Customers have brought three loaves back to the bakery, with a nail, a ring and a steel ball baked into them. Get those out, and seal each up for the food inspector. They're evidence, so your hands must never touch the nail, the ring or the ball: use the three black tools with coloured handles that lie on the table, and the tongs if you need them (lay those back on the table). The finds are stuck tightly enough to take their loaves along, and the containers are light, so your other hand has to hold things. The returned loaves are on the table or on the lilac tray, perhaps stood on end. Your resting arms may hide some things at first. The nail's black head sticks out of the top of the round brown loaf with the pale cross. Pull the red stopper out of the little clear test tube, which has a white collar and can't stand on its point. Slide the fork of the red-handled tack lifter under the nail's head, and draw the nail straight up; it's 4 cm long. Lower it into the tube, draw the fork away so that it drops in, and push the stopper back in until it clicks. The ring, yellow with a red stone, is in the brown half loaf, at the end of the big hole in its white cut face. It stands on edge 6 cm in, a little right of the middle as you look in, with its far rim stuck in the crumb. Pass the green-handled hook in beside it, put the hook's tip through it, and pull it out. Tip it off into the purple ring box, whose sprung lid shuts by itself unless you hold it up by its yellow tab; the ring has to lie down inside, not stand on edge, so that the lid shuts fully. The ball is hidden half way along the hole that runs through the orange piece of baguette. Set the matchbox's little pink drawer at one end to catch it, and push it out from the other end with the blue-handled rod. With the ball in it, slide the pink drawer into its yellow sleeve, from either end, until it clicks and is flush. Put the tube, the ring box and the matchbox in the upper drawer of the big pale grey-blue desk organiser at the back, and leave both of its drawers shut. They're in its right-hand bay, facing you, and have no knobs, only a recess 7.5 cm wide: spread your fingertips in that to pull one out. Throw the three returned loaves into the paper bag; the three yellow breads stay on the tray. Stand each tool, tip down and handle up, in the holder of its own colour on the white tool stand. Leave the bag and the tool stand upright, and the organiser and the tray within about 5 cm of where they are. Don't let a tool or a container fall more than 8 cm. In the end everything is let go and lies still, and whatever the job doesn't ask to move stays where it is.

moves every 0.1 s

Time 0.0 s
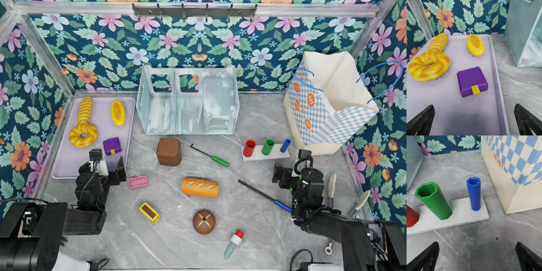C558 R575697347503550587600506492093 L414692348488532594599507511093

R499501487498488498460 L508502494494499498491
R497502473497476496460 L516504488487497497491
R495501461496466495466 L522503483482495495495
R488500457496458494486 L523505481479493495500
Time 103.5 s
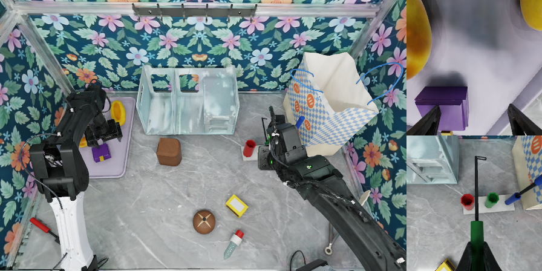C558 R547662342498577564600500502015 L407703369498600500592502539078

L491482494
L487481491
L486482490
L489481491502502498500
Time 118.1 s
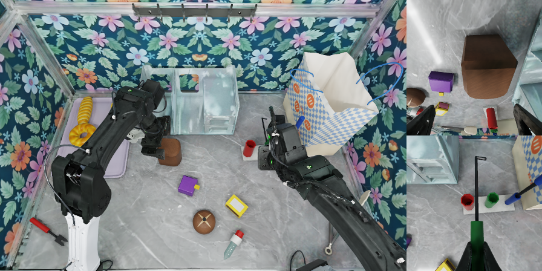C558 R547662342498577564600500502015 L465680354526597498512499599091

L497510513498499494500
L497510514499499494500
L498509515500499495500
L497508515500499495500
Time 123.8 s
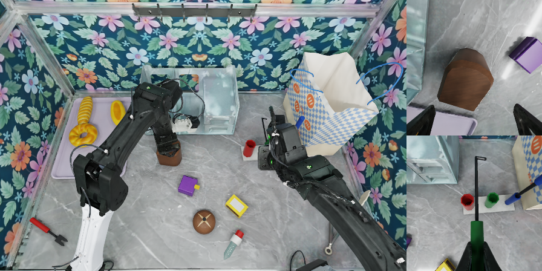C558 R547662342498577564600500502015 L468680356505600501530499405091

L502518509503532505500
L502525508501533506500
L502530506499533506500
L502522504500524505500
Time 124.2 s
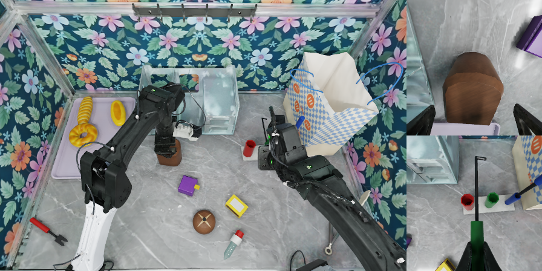C558 R547662342498577564600500502015 L468687358502600499502499400091

L502512502501515503500
L502504501502508502500
L501502500501505502500
L501502499501503503500
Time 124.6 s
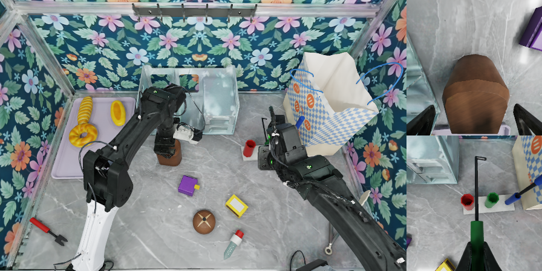C558 R547662342498577564600500502015 L468689359502600499493499400091

L500501498501502503500
L500501498
hold
hold
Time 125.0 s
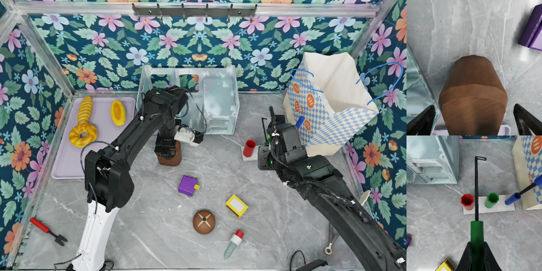C558 R547662342498577564600500502015 L468690358500600499491499400091

L499498501
L499498501
L500498500
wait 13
L497507501500501500500
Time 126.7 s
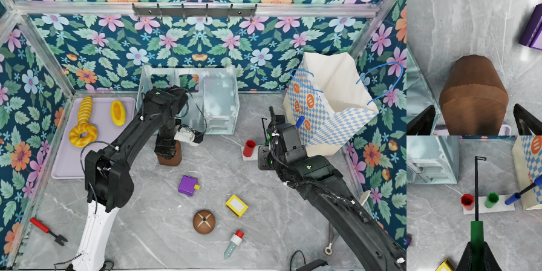C558 R547662342498577564600500502015 L468690358499600499491499400091

L495515501
L496515502
L498514504
L499511508503501498500
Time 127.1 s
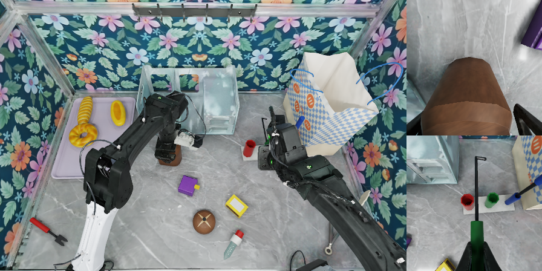C558 R547662342498577564600500502015 L468696357498600498491497400091

L499511506503501498500
L498507506503501498500
L499505507503501499500
L499503507503501499500
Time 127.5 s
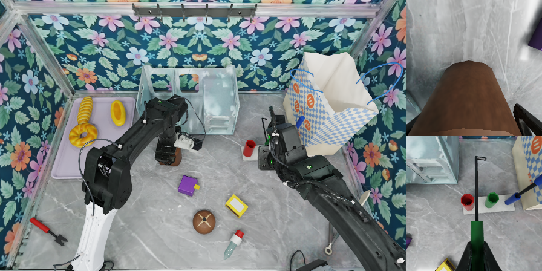C558 R547662342498577564600500502015 L467699357499600498490498400091

L499505506
L498508504
L498508504
L498505504
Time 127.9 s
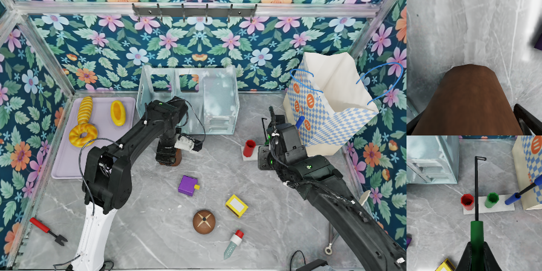C558 R547662342498577564600500502015 L468702358499600499490499400091

L498502504
L498500504
L498499504
L498499503
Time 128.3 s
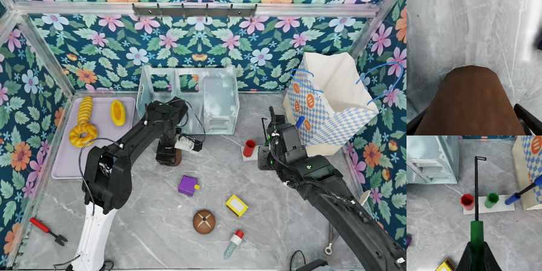C558 R547662342498577564600500502015 L468702358499600499490499401091

L498499503
L499499502
hold
hold
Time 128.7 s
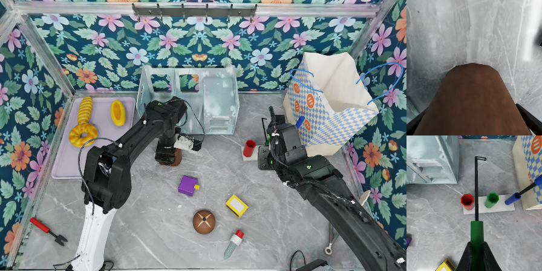C558 R547662342498577564600500502015 L467702358499600500490499401091

hold
hold
L500499501500500499471
L501499501500500499471
L500499501500500500484
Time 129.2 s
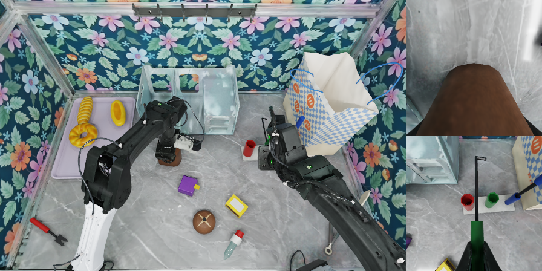C558 R547662342498577564600500502015 L467702359499600500489500401073

L500499500500500500490
L501499501500500500490
L501499501500500499490
L500489497
L498480491500499500490
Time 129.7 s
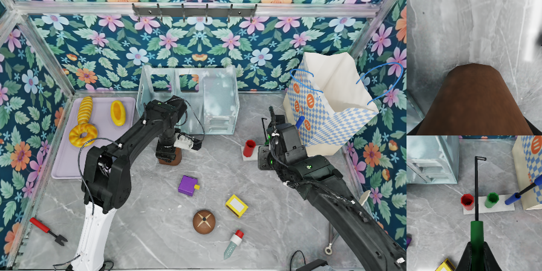C558 R547662342498577564600500502015 L467701359500600500489500401073

L495476478500498500490
L493474466500497500490
L491482454499496500490
L492492454499495500490
